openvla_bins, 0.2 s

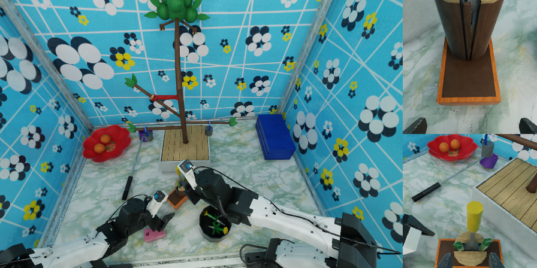R -55 165 677, -63 -15 77, 68 -59 44, 33. L -148 304 768, 58 -6 81, 71 52 -47, 83. Camera 839, -1 -65 -76

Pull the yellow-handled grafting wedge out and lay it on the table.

128 128 128 127 128 128 94 128 128 128 128 128 129 230
